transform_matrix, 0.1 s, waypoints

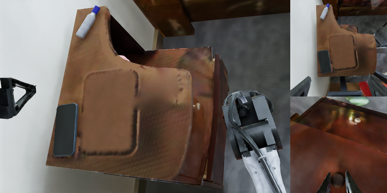R 402 -6 93, 27 58 -77, -93 -6 -37, 22. L 278 262 796, 47 -2 -88, -4 -100 1, 92. Camera 148 -200 1196, 26 41 -87, 12 -91 -39
right matrix: 0.264 -0.927 0.267 0.402 -0.812 -0.064 0.580 -0.006 -0.521 -0.370 -0.770 0.093; gripper: 0.022
left matrix: 0.884 -0.035 0.466 0.278 -0.027 -0.999 -0.024 0.262 0.467 0.008 -0.884 0.796; gripper: 0.092

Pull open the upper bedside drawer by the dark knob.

right matrix: 0.247 -0.930 0.273 0.402 -0.837 -0.063 0.544 -0.078 -0.488 -0.363 -0.794 0.092; gripper: 0.012
